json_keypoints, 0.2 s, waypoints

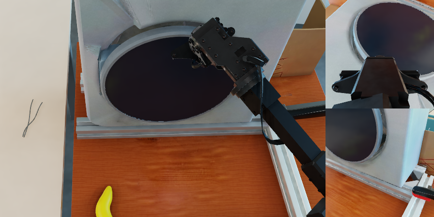R 268 115 357, 64 -13 -75, -21 92 -34, 0. Camera -207 247 842, 58 -10 -81, -6 -99 9
{"arm": {"points": [190.8, 130.1, 447.7, 270.3, 105.7, 360.6, 266.1, 124.1, 353.9]}}

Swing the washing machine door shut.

{"arm": {"points": [166.2, 127.4, 465.9, 250.7, 84.0, 386.5, 238.4, 140.2, 366.2]}}
